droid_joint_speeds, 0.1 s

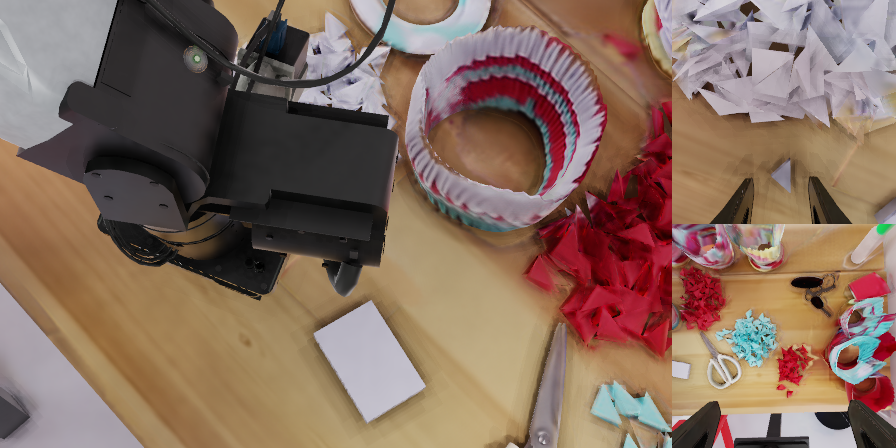R joints -13 77 98 -85 -6 -10, 271 -357 300, 44 0 -90, -3 -100 -1, 92. L joints -53 109 69 -49 -11 -77, 231 63 19, 17 10 -98, 43 -90 -2, 41. Camera 118 -131 620, 26 24 -94, 73 -69 3

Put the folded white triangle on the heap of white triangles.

[0.00, 0.00, 0.00, 0.00, 0.00, 0.00, 0.00, 0.00, 0.05, -0.05, 0.10, 0.00, 0.00, 0.56]
